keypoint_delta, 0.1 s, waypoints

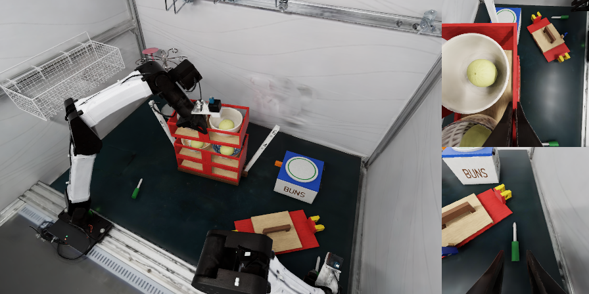R 280 749 193, 35 63 70, 90 -1 -44, 37. L -55 554 591, 55 83 -10, -28 7 -96, 5. Camera 817, 0 73 68, 100 0 0

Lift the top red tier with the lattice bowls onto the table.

R499499500496502502504502498 L504507502501500501499501492
